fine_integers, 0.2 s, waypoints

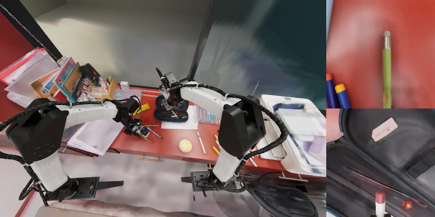R 386 -136 98, 28 9 -96, 50 -86 7, 7. L 243 37 14, -28 -45 -85, -84 54 -1, 23. Camera 17 -62 637, 55 -6 -83, -5 -100 4
38601,-13585,9773,-29876,-8198,-4649,673,24288,3713,1408,12574,-23144,3657,2313

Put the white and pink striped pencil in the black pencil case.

39682,-12813,10995,-28336,-11485,-4719,0,24011,4378,627,12774,-23335,3245,2264
